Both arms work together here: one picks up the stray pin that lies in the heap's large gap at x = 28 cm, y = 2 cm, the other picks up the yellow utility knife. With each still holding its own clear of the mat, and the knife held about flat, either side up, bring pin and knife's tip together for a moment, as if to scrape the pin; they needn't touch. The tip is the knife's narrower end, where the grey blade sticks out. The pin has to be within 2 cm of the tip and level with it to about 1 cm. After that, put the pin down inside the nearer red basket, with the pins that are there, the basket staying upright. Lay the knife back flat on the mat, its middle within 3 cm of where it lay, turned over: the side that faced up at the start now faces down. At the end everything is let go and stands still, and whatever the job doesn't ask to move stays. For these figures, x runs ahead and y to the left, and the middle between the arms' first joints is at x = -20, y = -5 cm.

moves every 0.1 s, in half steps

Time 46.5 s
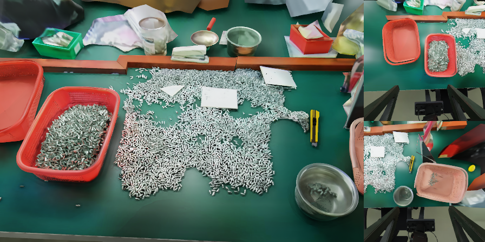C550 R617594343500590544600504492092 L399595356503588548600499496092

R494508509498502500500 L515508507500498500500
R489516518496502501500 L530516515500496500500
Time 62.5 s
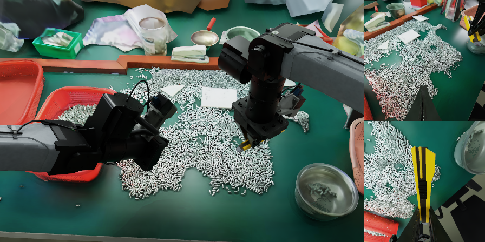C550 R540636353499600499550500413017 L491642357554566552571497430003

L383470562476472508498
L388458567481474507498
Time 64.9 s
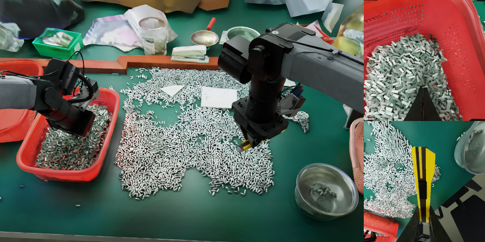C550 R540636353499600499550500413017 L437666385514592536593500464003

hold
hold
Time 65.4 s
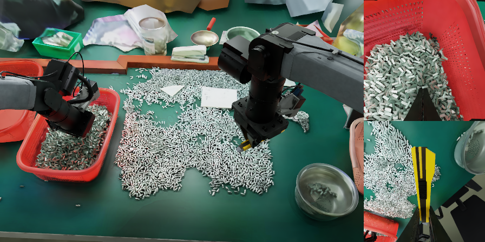C550 R540636353499600499550500413017 L437666384514592536593500464003

L500498502500500500516
L500498502500500500516
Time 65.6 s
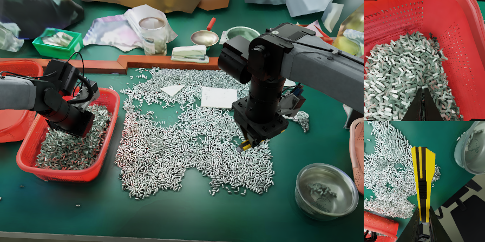C550 R540636353499600499550500413017 L437666384514592536593500464011

L500498502500500500512
hold
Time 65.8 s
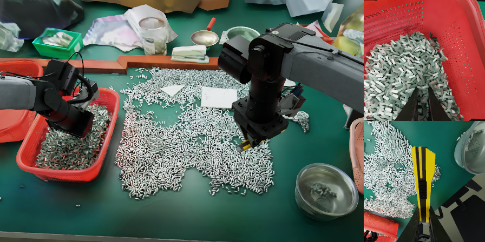C550 R540636353499600499550500413017 L437666384514592536593500464017

hold
hold
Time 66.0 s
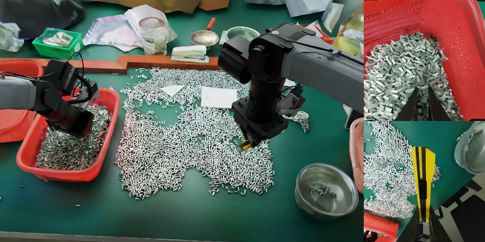C550 R540636353499600499550500413017 L436666384514592536593500464017

L504480501
L506460499
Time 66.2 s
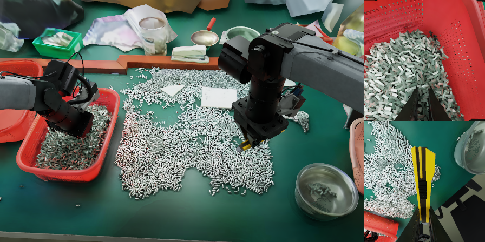C550 R540636353499600499550500413017 L436667383513593533593499464017

L512414502
L520370513511500498500
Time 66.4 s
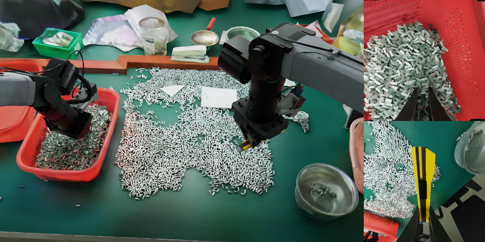C550 R540636353499600499550500413017 L435664381512595528593499464017

L536336516516498490507
L553322511519496483507
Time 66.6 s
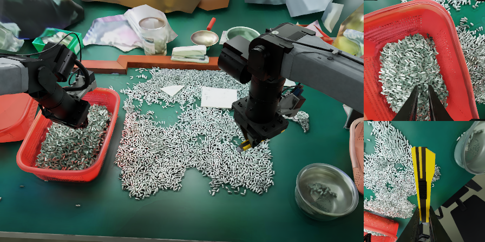C550 R540636353499600499550500413017 L437653382513595530593499464022

L587354488512490461510
L614388470505482442507
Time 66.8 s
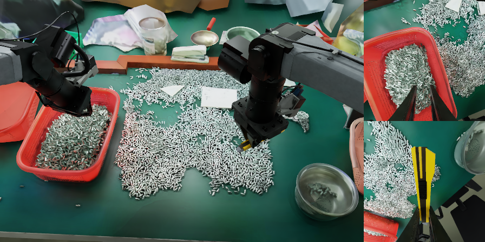C550 R540636353499600499550500413017 L443643381520592533593492465028

L634430449496478424509
L646456438492476414506
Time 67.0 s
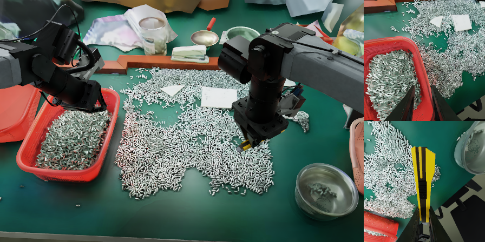C550 R540636353499600499550500413017 L454638380536586537592476469034

L645480420482476410509
L644492412474476409507
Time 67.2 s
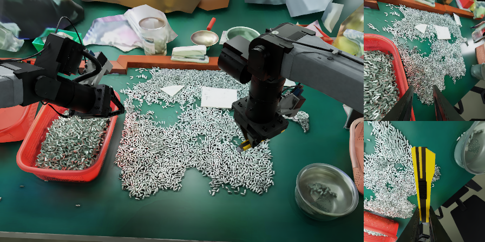C550 R540636353499600499550500413017 L466637376553575540585455472039

L640492411470476410510
L634492410466478411507
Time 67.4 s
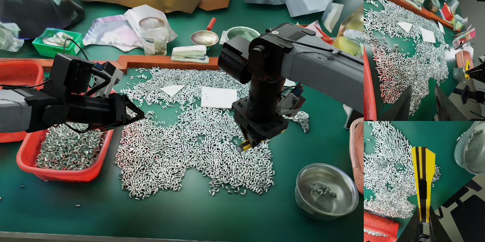C550 R540636353499600499550500413017 L478636371568560542572435476046

L628494411463478413509
L623500415461478415506
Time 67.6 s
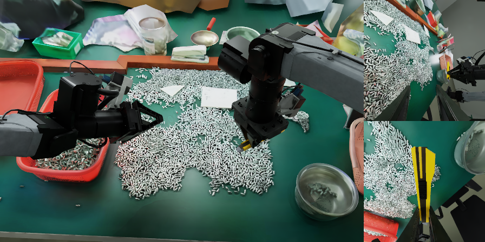C550 R540636353499600499550500413017 L490632365581540542553418477051

L618518422457478418509
L612542431452476423507
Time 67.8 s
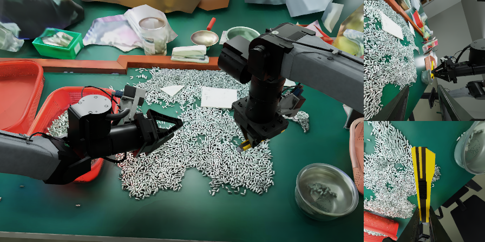C550 R540636353499600499550500413017 L502630358589520541530407481057

L604546446454476436508
L600538459459474443505
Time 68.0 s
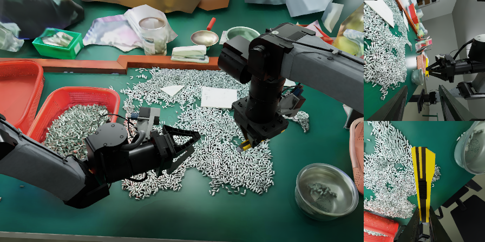C550 R540636353499600499550500413017 L511635352590509542514402490061

L586518481468476460500
L581494499478480470500
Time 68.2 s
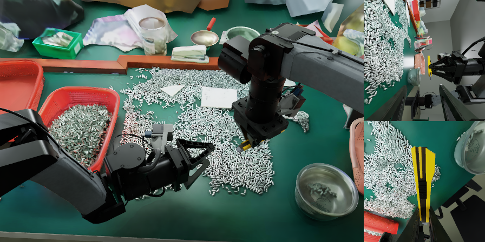C550 R540636353499600499550500413017 L519638349589506545507400498062

L569474509489482480500
L566472507494488485500
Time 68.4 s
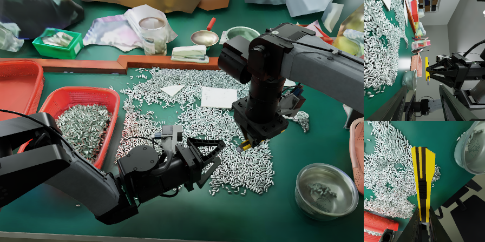C550 R540636353499600499550500413017 L524637350588502548502400500062

L559480501495492491500
L555488497495494493500
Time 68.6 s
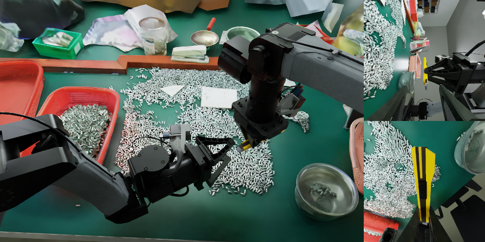C550 R540636353499600499550500413017 L529636350587501549501400501062

L537492496497494495500
L521492495497496495500
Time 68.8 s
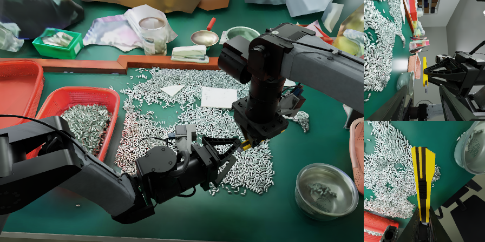C550 R540636353499600499550500413017 L531636350587501549501400501062

L511492498
L511492498
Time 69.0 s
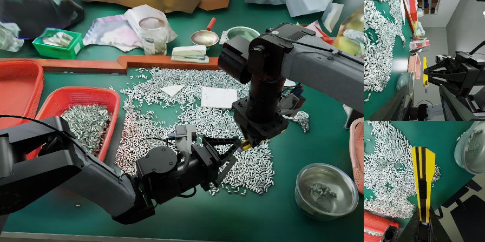C550 R540636353499600499550500413017 L531636350587501550501400501062

L511492498
L511492498
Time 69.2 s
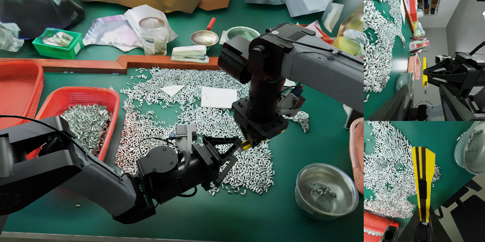C550 R540636353499600499550500413017 L532635350586501550500400501062

L509494495
L505498497
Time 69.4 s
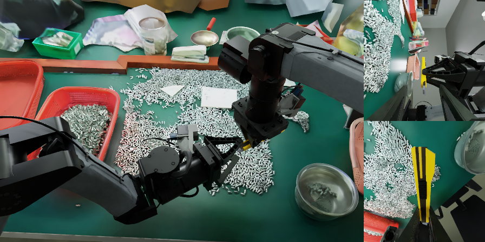C550 R540636353499600499550500413017 L532635350586500550499400502062

hold
hold
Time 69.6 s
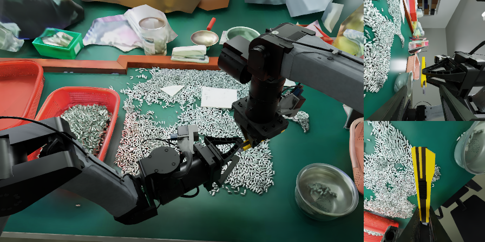C550 R540636353499600499550500413017 L532635350586500551499400502062

hold
R496500497 L500500500500500502480
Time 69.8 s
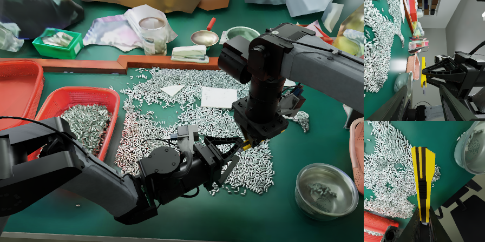C550 R540636353499600499550500413017 L532635350586500551499400502058

R493500495 L500498500499500504480
R487500492 L500494498500500502473
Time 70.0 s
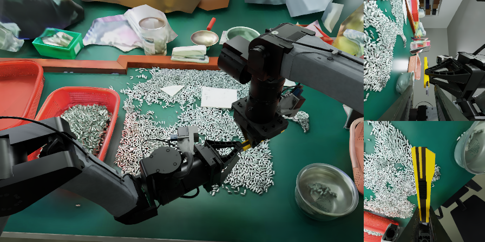C550 R539636353499600499550500414017 L532636350586503551501400503039

R482500489 L500488498500500500482
R481500491 L500486500500500498483
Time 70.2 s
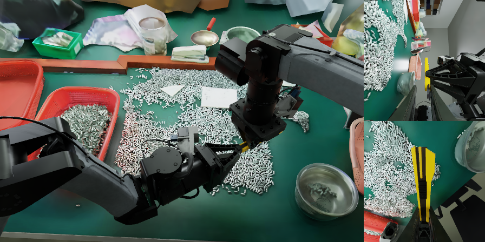C550 R538636352499600499551499414017 L533637350586503551502400504025

R483500493 L500484500500500498491
R488496496 L500482500502500498478
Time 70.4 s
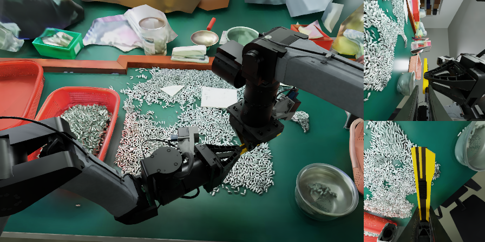C550 R537637352500600498551498414017 L533636350586503551502400504015

R492492499 L498484500502500498481
R492490499 L498488498500500498491
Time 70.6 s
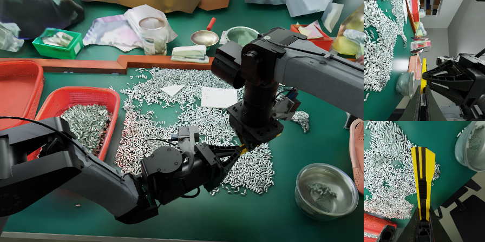C550 R537637352501600498551498414017 L533636350586503551501400504010

R490490498 L498488498502500498491
R490490498 L498488498502500498491
R492490499502502502539 L498490498
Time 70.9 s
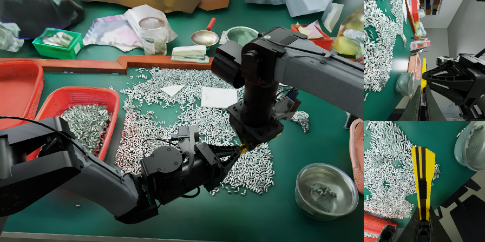C550 R537637351501600498551498414022 L533636350586503551501400503010

R492492501502502502539 L498492500
R494496501502502502528 L498494500
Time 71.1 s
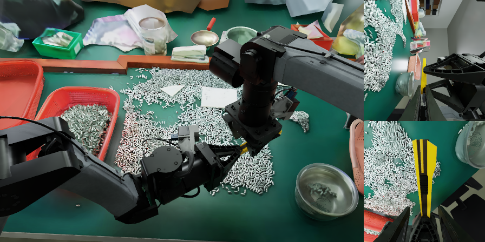C550 R536636351499600499550500414054 L533635350586503551501400503010

L498494500
R506502503 L498496500
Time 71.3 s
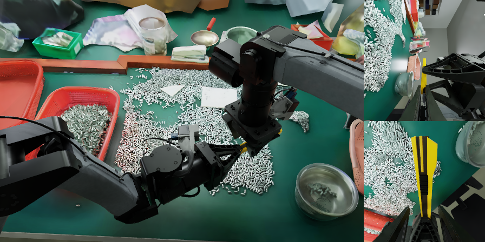C550 R536636351499600499550500413055 L533635350586502551500400503010

R506502501
R506502501
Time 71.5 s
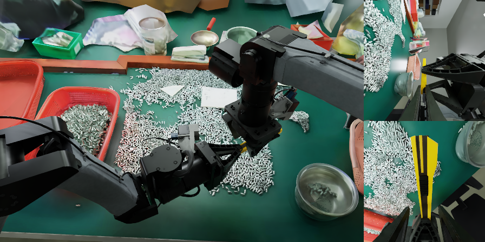C550 R536636351499600499550500413055 L533634350586502551500400503010

R506502501 L498504500516500511491
R506502501 L498504500533500522491
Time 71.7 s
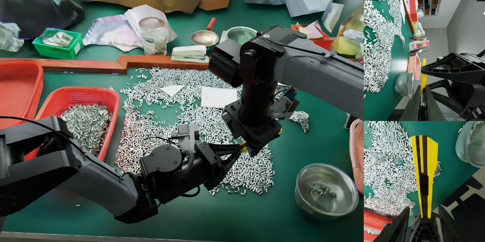C550 R536636351499600499550500413055 L533634350586502551502400499010

R504502499 L498504500564498541491
R504502499 L498504500590498555491
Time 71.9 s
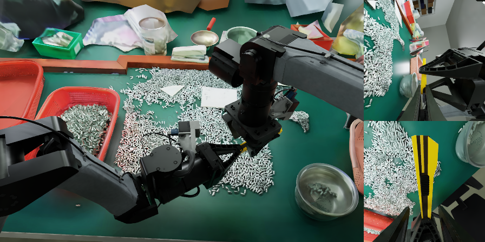C550 R536636351499600499550500413055 L533634349586502551511402484010

R506502499 L498502500614498569491
R506502499 L498504500629498578491
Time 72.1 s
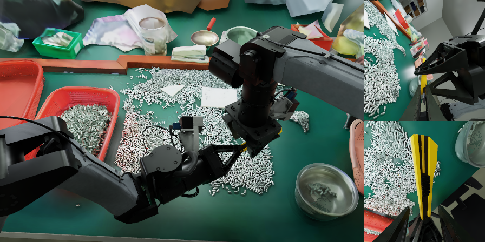C550 R536636351499600499550499413055 L533634349586502551527413458010

R506502501 L498504500639496583491
R506500503 L498504500642496588491
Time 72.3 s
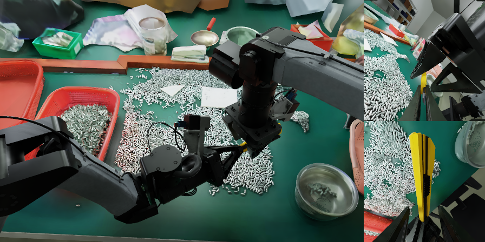C550 R536637350500600498550498413055 L534634349585501552542438433010

R505498505 L498504500646496588491
R505496505 L498502500648498589491
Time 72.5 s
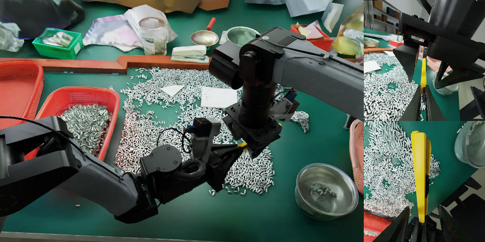C550 R536637350500600498550498414055 L534635348585501552551475418010

R505496505 L498504498648498589491
R505496505 L498504498648498589491
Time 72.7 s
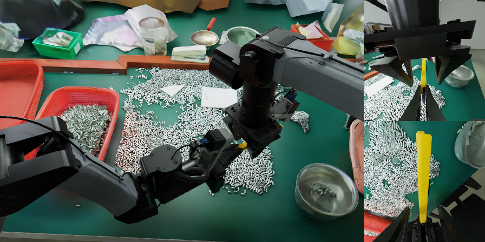C550 R536637350500600498550498414055 L534636348585500552552517416010

R507498505 L498504498646498588491
R505496505 L498504498646498588491
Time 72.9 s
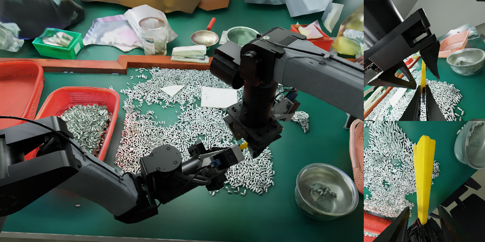C550 R537637351500600498550498414055 L534636348585500552543556429010

R503496505 L498502498640498585491
R501494504 L498504498633498580491
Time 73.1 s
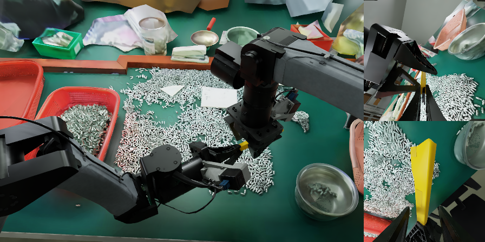C550 R537637351500600498550498414055 L534637348585499552529584454010

R501494504 L498502500611498567491
R501494504 L498504498590498555491
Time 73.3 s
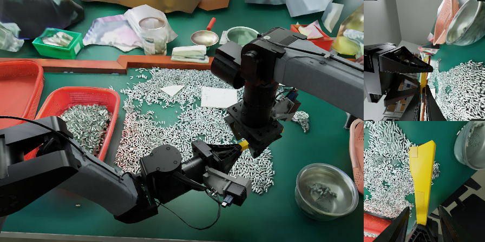C550 R537637351500600498550498414055 L534637348586499552513597479010

R502494502 L498504500557500536491
R500494502 L498504500531500521491
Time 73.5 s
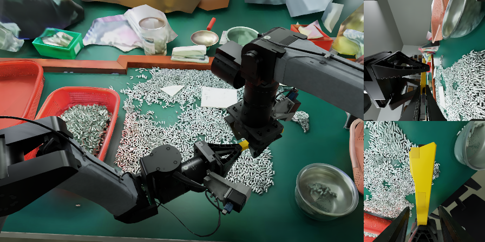C550 R537637351500600498550498414055 L534637348586499551504600494010

R500494502 L498504498515500510491
R500494500 L498504500505500505491
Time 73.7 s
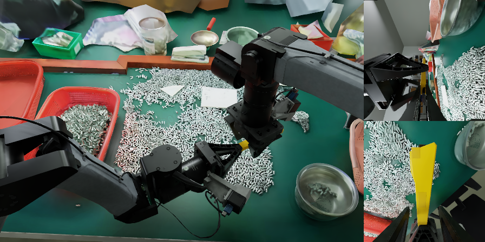C550 R537637351500600498550498414055 L533637349586499551502600498010

R500494500
R500494500
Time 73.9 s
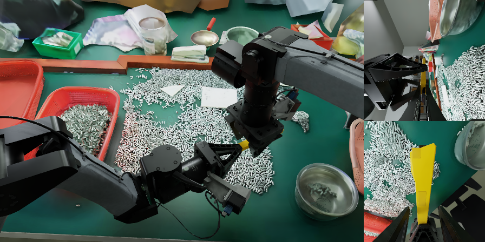C550 R537637351500600498550499414055 L533638348586499551501600499010

R500498500
hold
